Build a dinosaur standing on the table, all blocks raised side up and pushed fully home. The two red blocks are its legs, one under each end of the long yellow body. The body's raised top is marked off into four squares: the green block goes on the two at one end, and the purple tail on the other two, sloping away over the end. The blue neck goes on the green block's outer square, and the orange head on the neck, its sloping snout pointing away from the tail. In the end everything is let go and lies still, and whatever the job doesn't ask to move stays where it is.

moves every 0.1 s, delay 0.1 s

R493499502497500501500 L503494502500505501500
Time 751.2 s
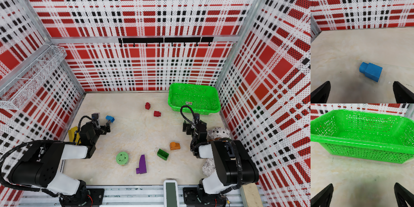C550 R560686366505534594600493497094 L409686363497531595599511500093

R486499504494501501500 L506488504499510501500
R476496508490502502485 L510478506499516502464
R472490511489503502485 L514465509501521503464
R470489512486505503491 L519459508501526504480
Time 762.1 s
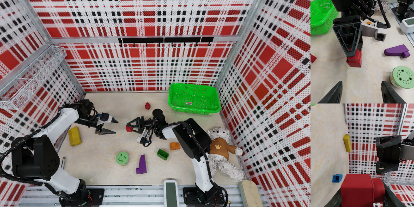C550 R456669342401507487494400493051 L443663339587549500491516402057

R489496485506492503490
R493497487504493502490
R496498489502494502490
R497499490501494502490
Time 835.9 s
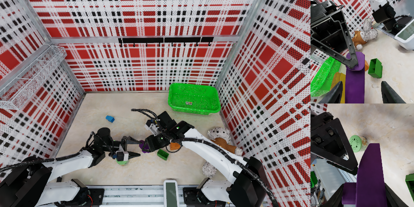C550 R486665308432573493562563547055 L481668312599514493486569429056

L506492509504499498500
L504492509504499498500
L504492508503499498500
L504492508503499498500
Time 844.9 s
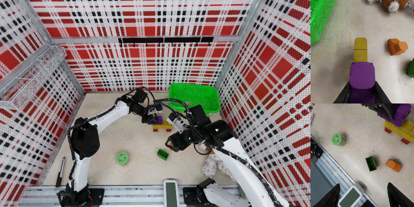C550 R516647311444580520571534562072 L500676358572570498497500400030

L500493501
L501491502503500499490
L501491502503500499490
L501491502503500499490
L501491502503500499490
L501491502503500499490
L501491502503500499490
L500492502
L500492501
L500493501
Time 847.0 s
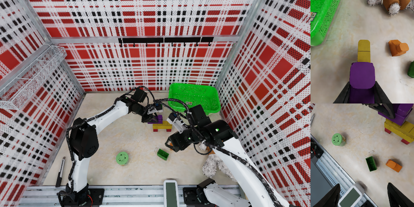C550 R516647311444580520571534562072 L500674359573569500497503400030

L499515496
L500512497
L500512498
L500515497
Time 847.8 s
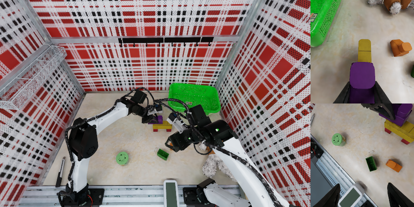C550 R516647311444580520571534562072 L500675359574567501497505400030

L498523496496500503490
L498523496496500503490
L498523495496500504490
L497523496496500504490
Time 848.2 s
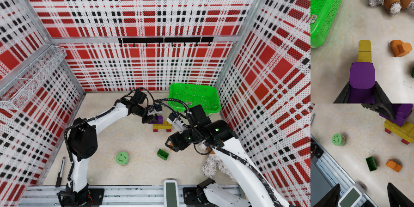C550 R516647311444580520571534562072 L501675359575567502497506400030

L497523496496500504490
L497522496496500504490
L497522496496500504490
L496522496496500504490
L496522496496500504490
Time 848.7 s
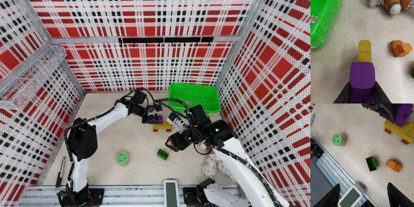C550 R516647311444580520571534562072 L501675359575566502497506400030

L496522496495500504490
L496522496495500504490
L496522496495500504490
L497522496496500504490
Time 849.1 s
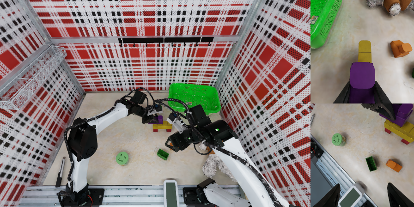C550 R516647311444580520571534562072 L501675359575566502497506400030

L496521496496500505490
L496521497496499505490
L496521496496499505490
L496521496496500505490
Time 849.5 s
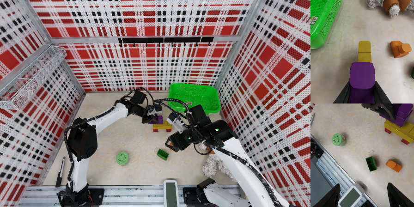C550 R516647311444580520571534562072 L501675359576565501497506400030

L496521496496500505490
L496521496496499505490
L496521496496499505490
L496521496496499505490
L496521496496499505490
L496521497496499505490
L500500500500500500490
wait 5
L499486500502500499490
L499470499505500497490
L499467499505500498490
L499465499505500498490
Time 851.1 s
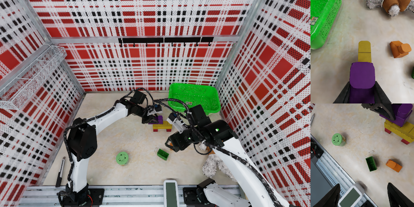C550 R516647311444580520571534562072 L501675359576565501497506400030

L500470499504500498490
L502474501503500497490
L503477502503500497490
L503479502503501497490
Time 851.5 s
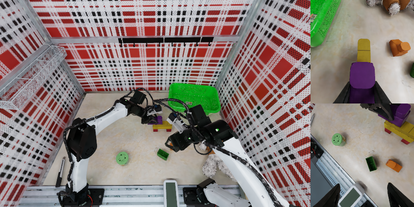C550 R516647311444580520571534562072 L500675358575567501497505400030

L503482502502501497490
L503485502
L504488503501501498490
L504489502
L504488502
L504488503
L504488503
L504488503
L504488503
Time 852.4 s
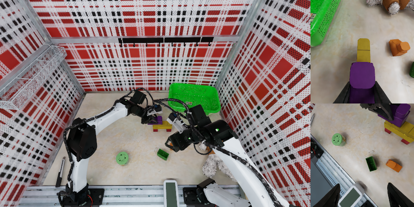C550 R516647311444580520571534562072 L500675358574567501497504400030

L504489502502501498490
L503490501
L502493501
L501495500
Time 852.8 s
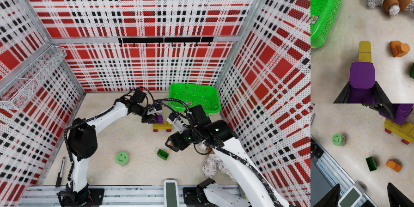C550 R516647311444580520571534562072 L500674359575566501497505400030

L501496500
L501497499
L501498499
L501498499
L501498499
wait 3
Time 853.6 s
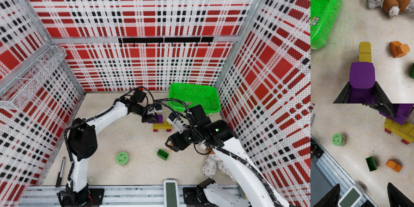C550 R516647311444580520571534562072 L501673359575566501496506400030

L500499497499499501490
L499500494497499502490
L499501492496499503490
L499501493496499503490
L499500495497498502490
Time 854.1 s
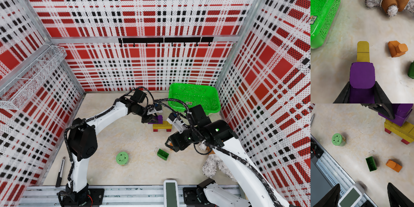C550 R516647311444580520571534562072 L500674358574567500496504400030

L499500498
hold
hold
hold
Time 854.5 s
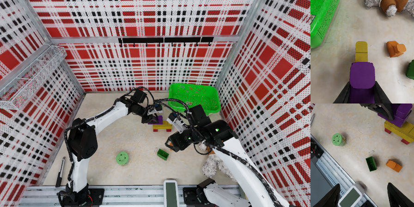C550 R516647311444580520571534562072 L500673357574567499496503400030

hold
hold
hold
hold
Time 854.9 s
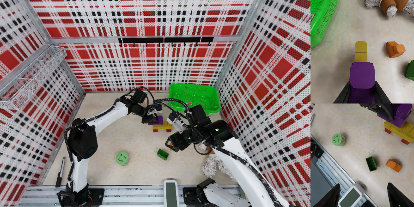C550 R516647311444580520571534562072 L501673357574567499497501400030

hold
hold
hold
hold
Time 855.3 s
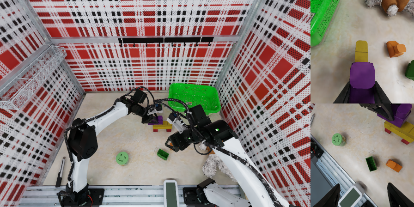C550 R516647311444580520571534562072 L500674357574568499498501400030

L500500499
L499502499
L499503499
L500502500
L500500502502501500490
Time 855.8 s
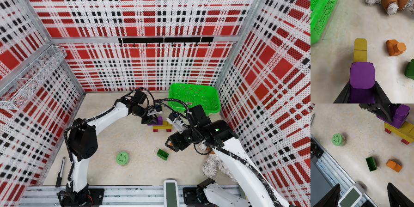C550 R516647311444580520571534562072 L500675356573569499498500400030

L501500503
L501503503
L501506503
L501509503
L500512503
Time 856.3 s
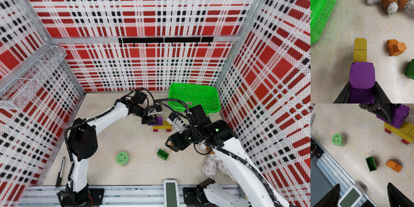C550 R516647311444580520571534562072 L500675356573568499498501400030

L500514501
L499517501
L499520500
L498522500
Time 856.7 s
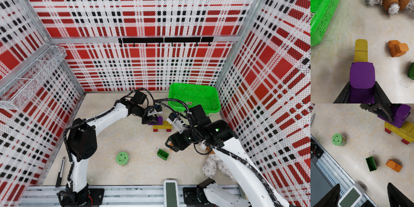C550 R516647311444580520571534562072 L500676357574567501498503400030

L498520500
L501513503
L502510504
L501510503
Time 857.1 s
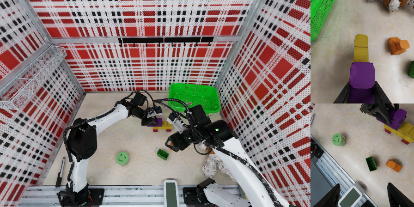C550 R516647311444580520571534562072 L499678356573568500498501400030

L501510503
L501510503
L501510503
L500510502
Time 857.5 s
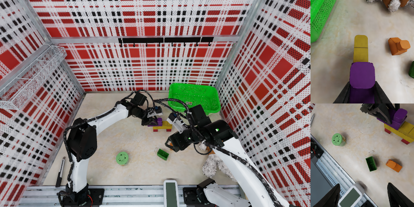C550 R516647311444580520571534562072 L500678356573568500498503400030

L500509501
L500505501
L500502500
L499502500
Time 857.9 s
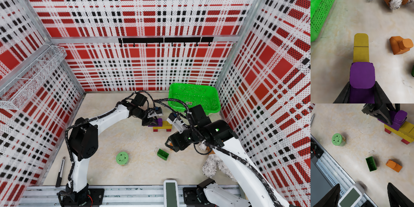C550 R516647311444580520571534562072 L500680357573568500497503400030

L500502499
L500502499
L500502499
L499502500
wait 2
L500502499
L500502499
R509500504501503499500 L500501499500500500514
R519500507502505499500 L500500500500499500510
R531500511503508497500 L499499500500499500509
R537500511504507496500 L500496501
R542499511505507495500 L500480501504499498500
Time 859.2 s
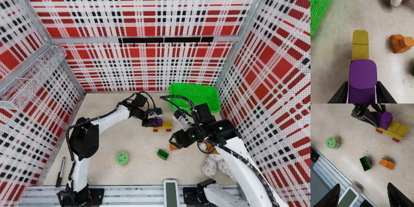C550 R523647315447581526577533555072 L500682357572569499497501400040

R545499512506507495500 L500468501506499496500
R546497512507507495500 L499465501506499496500
R544496512507506495500 L499462502507499496500
R540496511507505495500 L498461501507499496530
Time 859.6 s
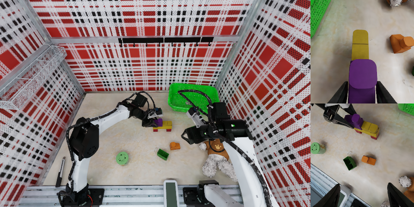C550 R539648321456582536586527543072 L500682356572569499497501400040

R537497512506504495500 L497460501506499496530
R530499511505503496500 L496459501506499496517
R526499511504502496500 L496458501506500496500
R518498508504500497500 L493455501506500496500
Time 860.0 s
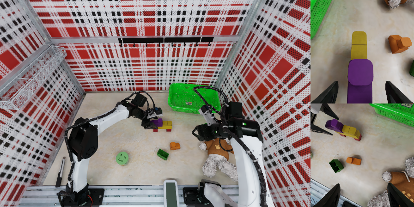C550 R552648325464582544591521535072 L499681356572569498497501400070

R513496508505499498500 L491451502507500496500
R506496506504498498500 L486444503508499495500
R502497505503498499500 L483439503508499495500
R500497504503498499500 L482434501508501496500
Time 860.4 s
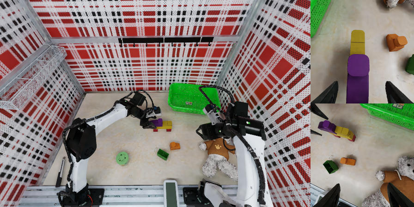C550 R557648326467582546592519533072 L497678355571570498497500400070

R499497503503498500500 L482432498508502497500
R499497503502498500500 L490439479508507505486
R499498503502498500500 L496448459508511513486
R499498502 L505467439510516523492
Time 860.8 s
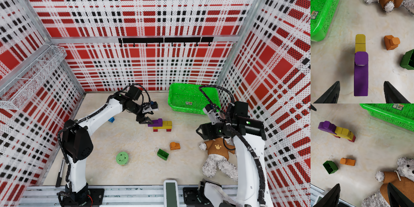C550 R557648327466582546592518534072 L493666356570572499495504400061

R500498502 L513484423511520531500
L512502419511522536500
L508512426512521538500
L501528442512517538500
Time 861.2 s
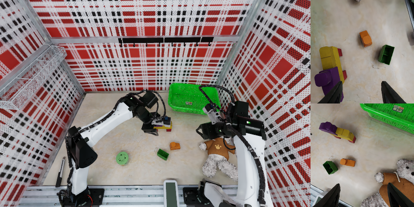C550 R557647327466581547592518536072 L502663332547588492469508405057

L497540453511515539500
L490539473510512533500
L488531489510509526500
L486520501509505516500
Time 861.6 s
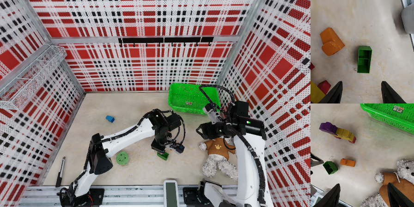C550 R557647327466581547592518536072 L507677315512599492449499414057

L487513508507502509500
L491506507506501503500
L494505505504501501500
L497498505504501499500
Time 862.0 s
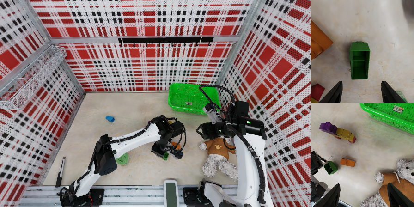C550 R557647327466581547592518536072 L503685315499600495446495416057

L500489505504500498500
L499486505504500498500
L498486504504500498500
L498486504504500498500
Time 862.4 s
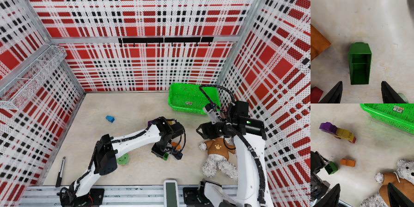C550 R557647327466581547592518536072 L504687315499600496446496416057

L498486503503500499500
L497486502
L498486501
L499486501
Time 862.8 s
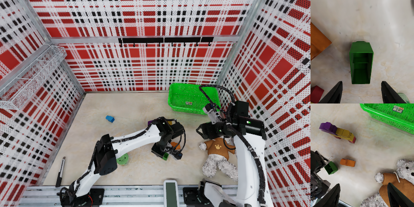C550 R557647327466581547592518536072 L503687316498600497446497416057

L500487501
L501491501
L501497500
hold
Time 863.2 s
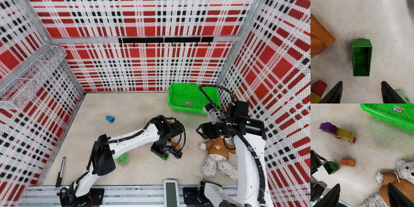C550 R557647327466581547592518536072 L503684316500600499446499416057

L500502500
L500502500
L500502500
L500502500
L500502500
L500502500
L500502500
L500502500
hold
L501511500
L501519500500501500500
L501524500
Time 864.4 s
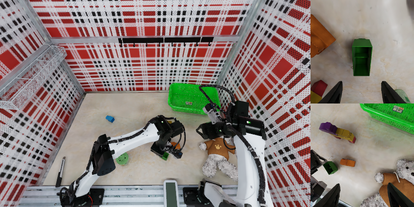C550 R557647327466581547592518536072 L503684316500600499446499416057

L502518501
L504513502
L503512502
L501515500
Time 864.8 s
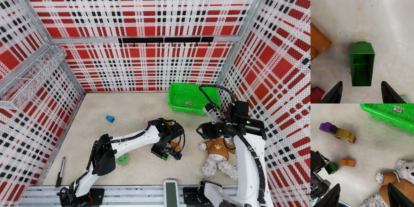C550 R557647327466581547592518536072 L503689316500600499445499416057

L500514500
L501511500
L501511500
L501511500
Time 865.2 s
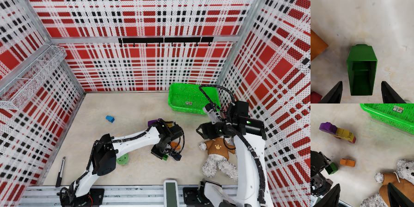C550 R557647327466581547592518536072 L503692316500600499445499416057

L500511500
L499509500500500500483
L499507499500500500483
L499506499500500500490
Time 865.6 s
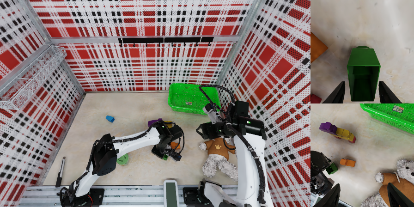C550 R557647327466581547592518536072 L504694317501600499445499416045

L499504500
L499503500
hold
L499500500500500500460
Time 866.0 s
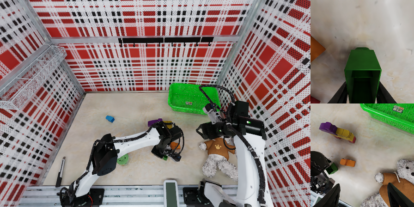C550 R557647327466581547592518536072 L503695316500600499445499416040

L500499500500500500460
L500499500500500500469
L500499500500500500469
L500499500500500500469
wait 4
R494500505504497501500 L501481500501500497490
R488500509507493502500 L502464501502500495490
R479500515511489504485 L500453502503500493490
